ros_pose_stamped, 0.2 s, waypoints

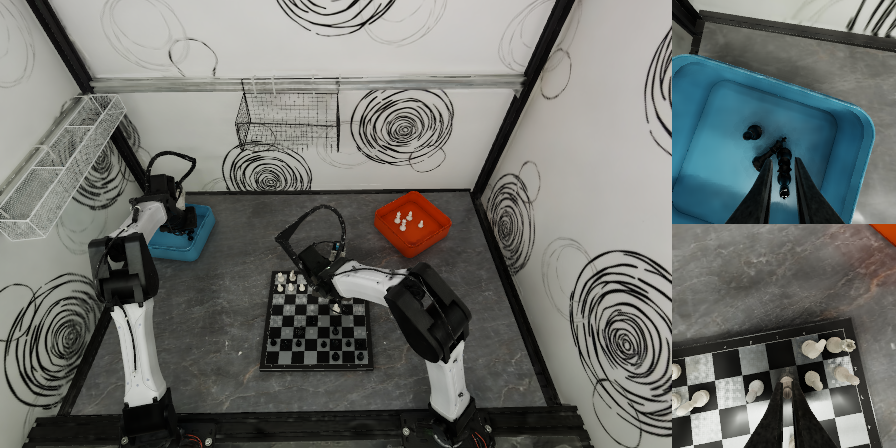R 350 -68 43, 49 -9 -87, -19 -98 0, 8. L 581 399 47, 49 8 -87, 16 -99 0, 23. Camera -135 -55 896, 64 -2 -77, -2 -100 0
right_pose: {position: {x: 0.3499, y: -0.0679, z: 0.0428}, orientation: {x: 0.962, y: -0.091, z: 0.258, w: 0.024}}
right_gripper: {position: 0.0081}
left_pose: {position: {x: 0.5814, y: 0.3985, z: 0.0470}, orientation: {x: -0.964, y: -0.076, z: -0.255, w: 0.019}}
left_gripper: {position: 0.0230}

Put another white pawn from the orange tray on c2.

right_pose: {position: {x: 0.3513, y: -0.0662, z: 0.0411}, orientation: {x: 0.962, y: -0.088, z: 0.259, w: 0.022}}
right_gripper: {position: 0.0227}
left_pose: {position: {x: 0.5814, y: 0.3985, z: 0.0470}, orientation: {x: -0.964, y: -0.070, z: -0.257, w: 0.021}}
left_gripper: {position: 0.0176}
